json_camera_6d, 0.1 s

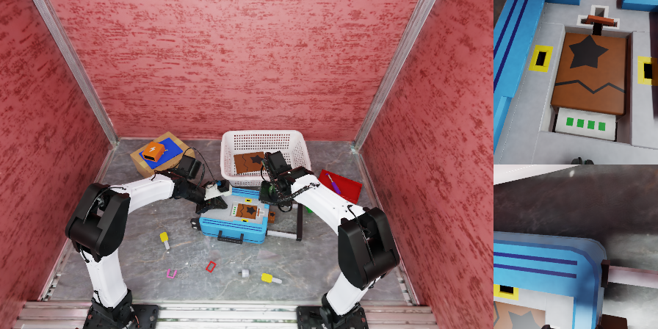R 74 120 892, -21 33 92, 96 23 14, 22. L -82 146 905, 75 42 50, -1 77 -63, 0. Camera 882, 1 -64 -77
{"right": {"position": [0.074, 0.120, 0.892], "rotation": [0.169, -0.916, 0.363, 0.963, 0.232, 0.137], "gripper": 0.022}, "left": {"position": [-0.082, 0.146, 0.905], "rotation": [0.659, -0.470, -0.587, -0.012, 0.774, -0.633], "gripper": 0.000}}

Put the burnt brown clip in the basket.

{"right": {"position": [0.067, 0.134, 0.876], "rotation": [0.164, -0.844, 0.510, 0.982, 0.188, -0.005], "gripper": 0.022}, "left": {"position": [-0.092, 0.168, 0.918], "rotation": [0.704, -0.489, -0.514, 0.008, 0.730, -0.684], "gripper": 0.000}}
